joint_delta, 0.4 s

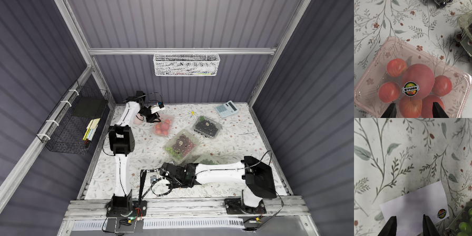R joints 75 100 65 -24 10 -27, 134 98 75, 28 44 -85, 93 7 35, 29. L joints -5 135 129 -69 38 65, 499 162 126, 14 -62 -77, -97 -26 3, 39. Camera -118 47 879, 64 -1 -77, -2 -100 0

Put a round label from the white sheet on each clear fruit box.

R500500500500500500501 L505489502502515504501
